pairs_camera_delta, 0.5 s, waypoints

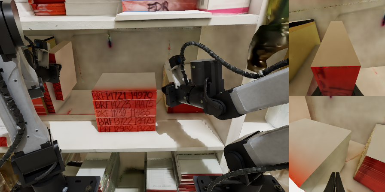R 71 -23 583, -51 -16 85, 85 -27 46, 3. L -359 -118 668, 1 -44 90, 99 10 4, 33. Camera 424, -1 -87 -49

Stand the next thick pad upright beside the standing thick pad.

R: position x=+0 y=+0 z=+0 grip=+1 | L: position x=-10 y=+54 z=+13 rotation rx=-7.5 ry=-2.5 rz=-4.9 grip=-33
